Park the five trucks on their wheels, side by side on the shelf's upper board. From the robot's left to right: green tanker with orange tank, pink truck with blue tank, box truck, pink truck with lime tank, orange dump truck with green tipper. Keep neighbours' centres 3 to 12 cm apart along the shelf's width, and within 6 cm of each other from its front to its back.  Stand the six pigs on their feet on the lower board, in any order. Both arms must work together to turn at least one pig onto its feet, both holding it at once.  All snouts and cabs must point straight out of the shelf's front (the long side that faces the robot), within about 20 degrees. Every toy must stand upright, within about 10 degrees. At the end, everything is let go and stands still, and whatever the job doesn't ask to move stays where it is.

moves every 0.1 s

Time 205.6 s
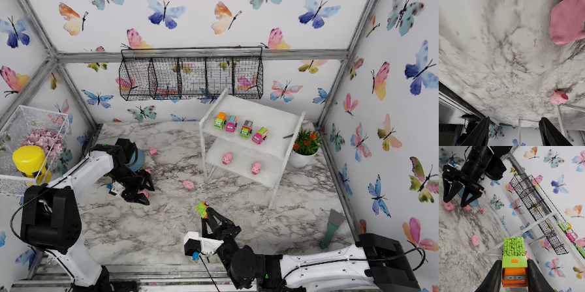C550 R497656319448501586551420532026 L442696349543590491507507600053

R531477506495519509500 L456520523504488508500
R530478507495519509500 L456523522503488509500
R532478508495519510500 L456523522503488509500
R533477509495519511500 L455523522503488509500
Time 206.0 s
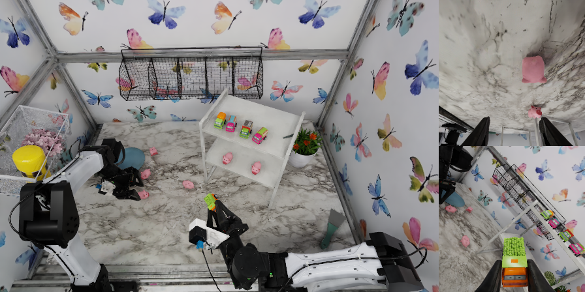C550 R502647321461500592564428527026 L430701356540592500493502600053

R531481508495518510500 L461520519502489508500
R533479511495519512500 L473515512501493507500
R536478514495521513500 L484510506500496505500
R540477517494522515500 L490506502500498505500
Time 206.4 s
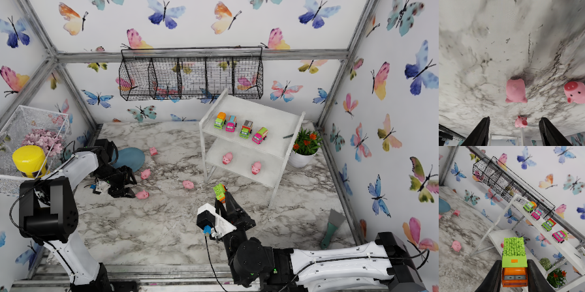C550 R508639323474500597577439520026 L422705361537593506485500599053

R542477519494523516500 L492505500499499504500
R542480521494523516500 L492505499499499504500
R540486522494523514500 L492505499498499504500
R539491524494523513500 L492505498498499504500
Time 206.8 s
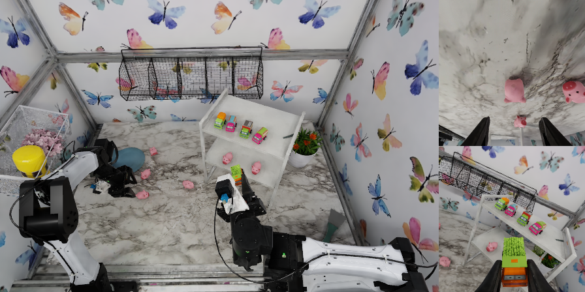C550 R518628331494503600591459506026 L422705361537593507484499599053

R538495525493522512500 L492505498498499504500
R538499526493521512500 L492505498498499504500
R538501526493520512500 L492505498498499504500
R538502527494519513500 L492505498498499504500
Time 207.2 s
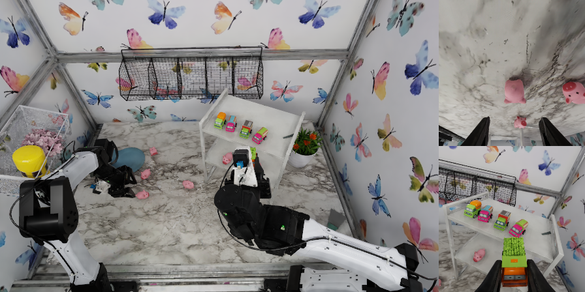C550 R528622343518511598596478485026 L422705361536593506484499599053

R535502526494518513500 L492504499499499504500
R526504517495513508500 L494503499499499503500
R522503513495511507500 L497501499
R521503511495510506500 L498501499
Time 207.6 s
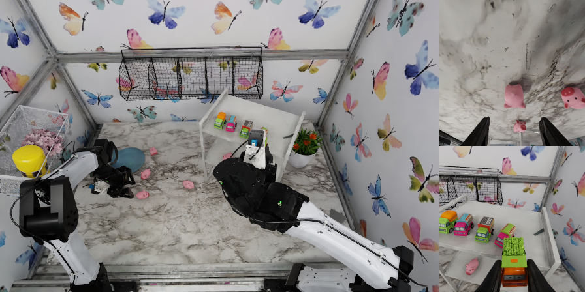C550 R534621350528518594596489473026 L420706361534594506484500599053

R522501512496510506500
R521501510497510504500
R518502507497508503500
R515502505497507502500
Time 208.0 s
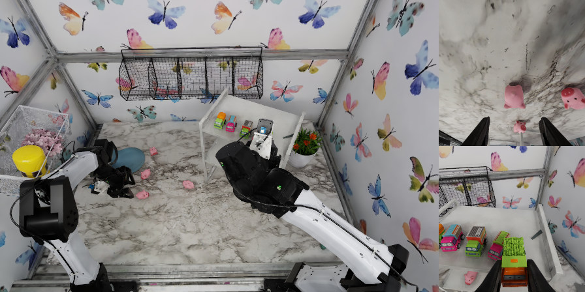C550 R537620356534524591594497466026 L420706361533594506484500599053

R515502503497506501500
R514501502497506500500
R514501501497506499500
R514500502497506499500
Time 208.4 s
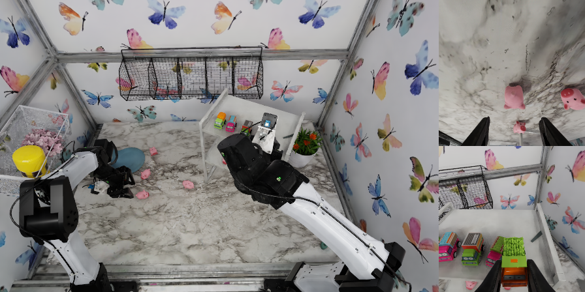C550 R539620359537527589592501462026 L420706361533594506483500599053

R514502501497506499500
R513502498498505498500
R511502495498504497500
R510502494499503496500
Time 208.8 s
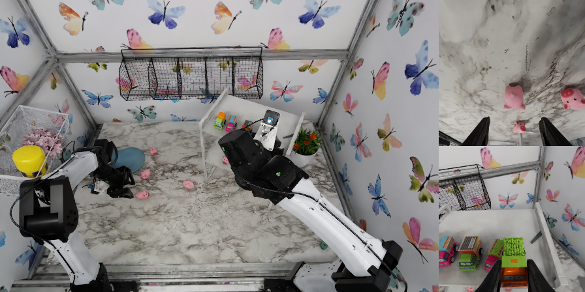C550 R540620360538529588591503460026 L420706361533594506483500599053

R510501494499503495500
R509501495499503495500
R510501495499503495500
R510501495499503495500
R509501495499503495500
R509501494499503496500
R510501495499503495500
R510501495499503495500
R510500494499503495500
R510501494499503495500
R510501495499503495500
R510501495499503495500
R510501495499503495500
R510500494499503495500
R510500494499503495500
R510501495499503495500
R510500495499503495500
R510500495499503495500
R510500494499503495500
R510500494499503495500
R510500494499503495500
R510500495499503495500
R513504501501503495500 L504508500500498499500
R517507508504503495500 L508517501500496499500
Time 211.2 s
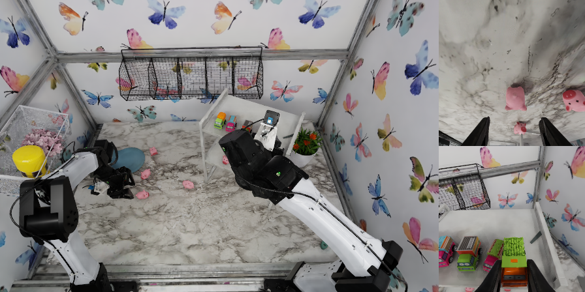C550 R541622361539529588591502459026 L420707360533594505482501598053

R518513511505503496500 L511523503501496499500
R514511511506502497500 L511521508503498499500
R507505508506501499500 L510516511504499499500
R505504505505501499500 L509511512504500499500
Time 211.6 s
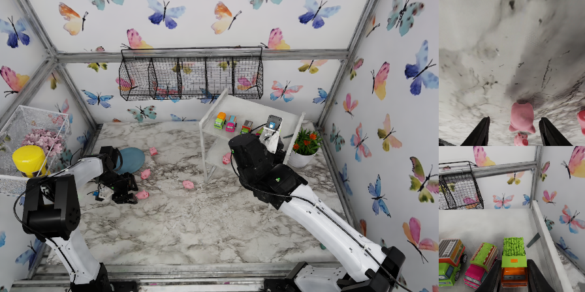C550 R545627364541526587590501457026 L422714359533594504479503598053

R505504503504501500500 L508509511504500499500
R506506501503501499500 L508508509504501499500
R507506499503501499500 L508507507503501499500
R506503498 L507504506503501499500
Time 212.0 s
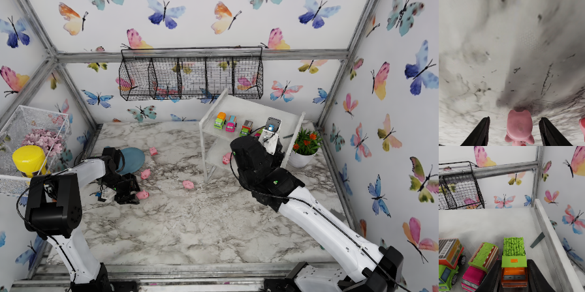C550 R545630366541523588591502458026 L423717360533594505479502598053

R506503497 L506504506
R506503497 L507505506
R506507496 L507506506
R506505496 L507505505
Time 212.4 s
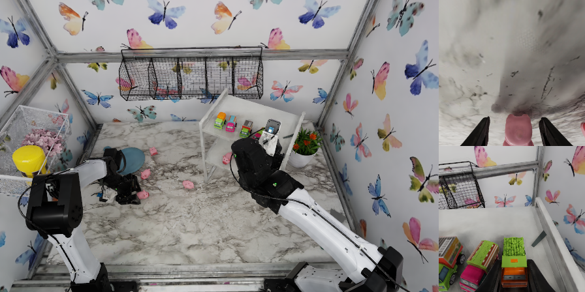C550 R545631366540522589591503458026 L423718360533594506478502598053

R506503496 L506503505
R506503496 L505501505
R506503495 L505500505
R507503495 L505500505
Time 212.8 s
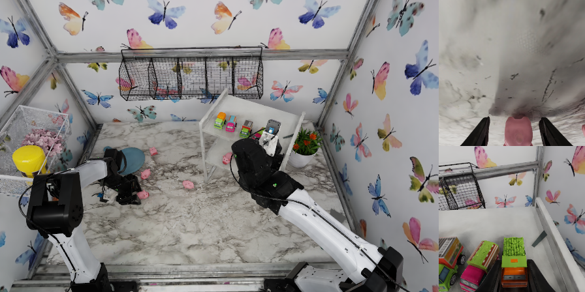C550 R545631367540522589591504458026 L423719361533594506478501598053

R507503495 L505500504
R507503495 L505500504
R507503495499501498500 L505500504
R507503495499502498500 L505500504
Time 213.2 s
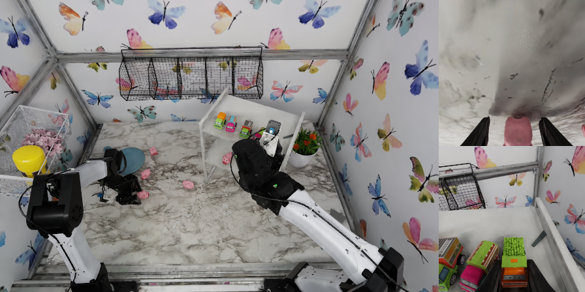C550 R545631366540521589591505458026 L423719361533594506478501598053

R506503496499502497500 L505500504
R505503497498501497500 L505500503
R505503497498501497500 L503500502
R504503497499501498500 L502499502
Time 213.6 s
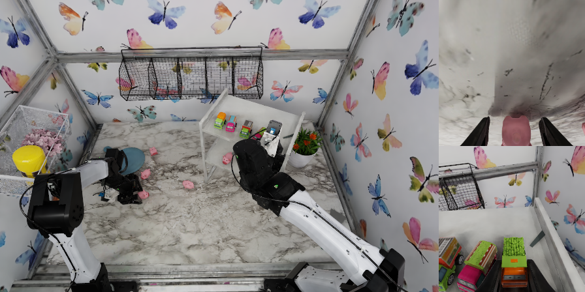C550 R545631366540521589591505458026 L424719361533594507479500598053

R504503497499501498500
R504503497
R504503497499501498500
R504503497499501498500
R504503497499501498500
R504503497498501498500
